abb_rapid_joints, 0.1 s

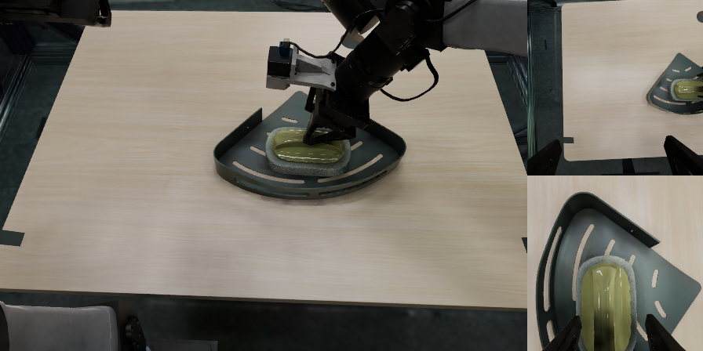R joints 43 129 109 -49 -19 -40, 342 89 77, 2 48 -88, 100 -6 -1, 60. L joints 12 77 99 -83 5 12, 278 353 308, 48 1 -88, -2 -100 -2, 95. Camera -47 131 555, 52 4 -85, 5 -100 -2
T_ROB_R: MoveAbsJ [43.1,129.4,109.1,-48.7,-19.4,-40.1], vmax, fine, tool0;
T_ROB_R: g_MoveTo 60.5;
T_ROB_L: MoveAbsJ [12.0,76.8,98.6,-83.5,5.5,11.9], vmax, fine, tool0;
T_ROB_L: g_MoveTo 94.6;

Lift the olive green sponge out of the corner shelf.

T_ROB_R: MoveAbsJ [43.1,129.2,108.8,-49.0,-19.3,-40.2], vmax, fine, tool0;
T_ROB_R: g_MoveTo 59.4;
